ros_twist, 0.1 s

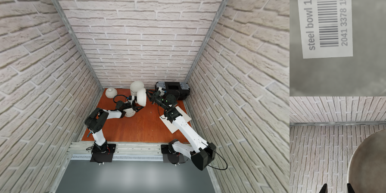R 310 -71 427, 64 76 14, 6 12 -99, 23. L 321 -27 271, 11 -96 24, -99 -11 2, 93. Camera -112 -50 877, 64 0 -77, 1 -100 1

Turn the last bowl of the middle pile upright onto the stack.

right_twist: {linear: {x: 0.000, y: 0.029, z: 0.034}, angular: {x: -0.51, y: 0.12, z: 0.01}}
right_gripper: {position: 0.024}
left_twist: {linear: {x: 0.001, y: -0.014, z: 0.043}, angular: {x: -0.16, y: -0.06, z: 0.03}}
left_gripper: {position: 0.093}
